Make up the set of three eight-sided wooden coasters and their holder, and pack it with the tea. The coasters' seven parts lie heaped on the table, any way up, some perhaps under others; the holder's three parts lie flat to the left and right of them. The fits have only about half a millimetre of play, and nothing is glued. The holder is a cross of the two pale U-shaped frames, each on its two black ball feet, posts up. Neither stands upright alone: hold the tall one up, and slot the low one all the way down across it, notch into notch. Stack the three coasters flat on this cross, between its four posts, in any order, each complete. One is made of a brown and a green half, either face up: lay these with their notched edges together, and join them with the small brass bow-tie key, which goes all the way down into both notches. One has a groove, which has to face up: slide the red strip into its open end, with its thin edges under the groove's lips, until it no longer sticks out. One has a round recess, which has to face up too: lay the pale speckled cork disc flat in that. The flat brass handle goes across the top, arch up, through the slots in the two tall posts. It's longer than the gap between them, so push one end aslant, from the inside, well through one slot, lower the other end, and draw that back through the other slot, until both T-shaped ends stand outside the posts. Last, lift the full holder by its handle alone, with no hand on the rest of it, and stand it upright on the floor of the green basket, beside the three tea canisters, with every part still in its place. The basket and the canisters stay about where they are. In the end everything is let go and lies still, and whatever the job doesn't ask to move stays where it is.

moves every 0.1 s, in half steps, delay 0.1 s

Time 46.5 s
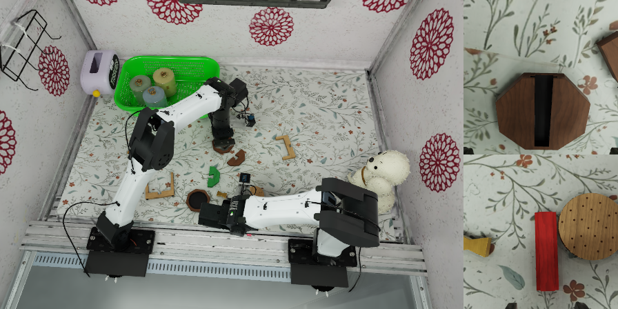C562 R504720321505587550599502487038 L488720384500600501521501402093

R501526510
R500526504
R502530502
R506530500
R506528500498496498500
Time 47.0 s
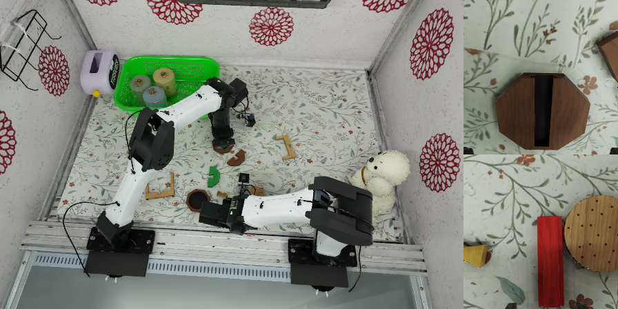C562 R503723322505586550599502488038 L488720384500600501521501402093

R508528499
R506526500
R506520500
R506514500
R506512500
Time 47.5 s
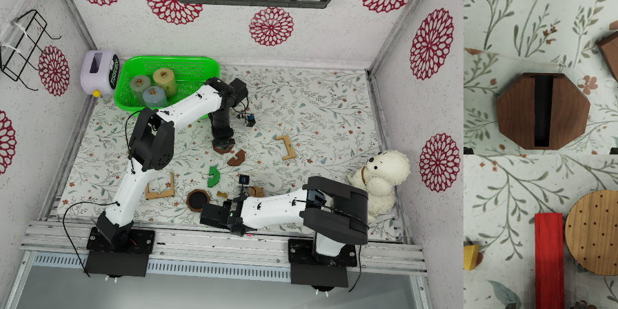C562 R504726322505586550599502488038 L488720384500600501521501402093

R508512499
R508512499
R506508500
R502504500
hold
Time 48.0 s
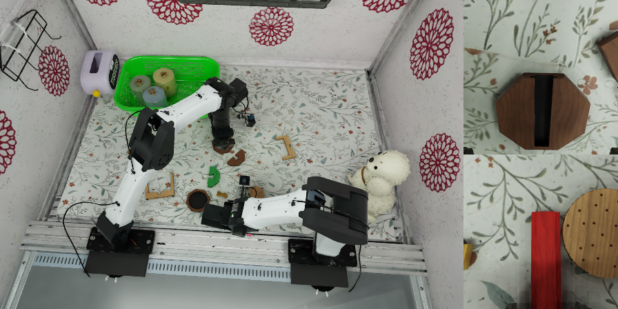C562 R504727322505586550599501489038 L488720384500600501521501402093

hold
hold
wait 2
R502506498498502498500
R502510498
R502508498
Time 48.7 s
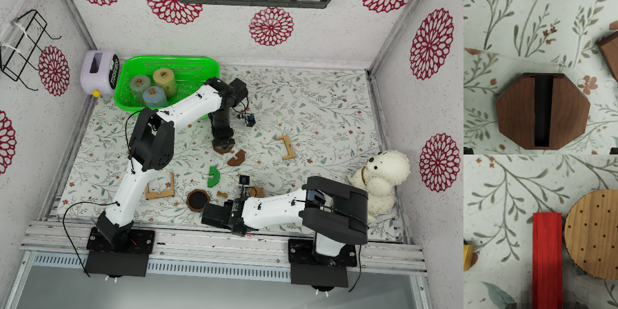C562 R505727322505587550599500490038 L488720384500600501521501402093

R500504500
hold
hold
R500502500498502500495
R500502500498502500495
R498502498498502500490
